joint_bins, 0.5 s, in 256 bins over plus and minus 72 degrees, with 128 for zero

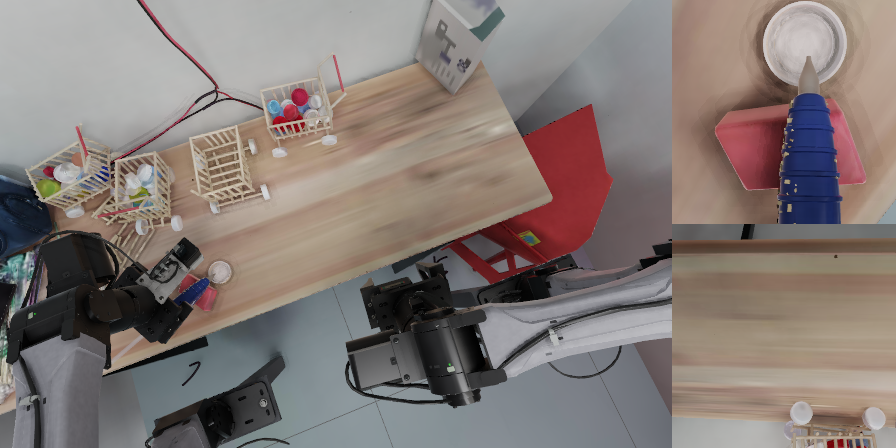R joints 84 89 69 -72 33 -93, 114 -60 148, 53 -9 -85, 7 100 -7, 75. L joints 2 74 50 -60 9 61, 222 296 99, 11 -14 -98, -86 -50 -2, 69. Camera 104 45 760, 20 -8 -98, -36 -93 0

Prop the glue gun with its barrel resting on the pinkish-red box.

128 128 128 128 128 128 212 128 128 137 119 128 128 193
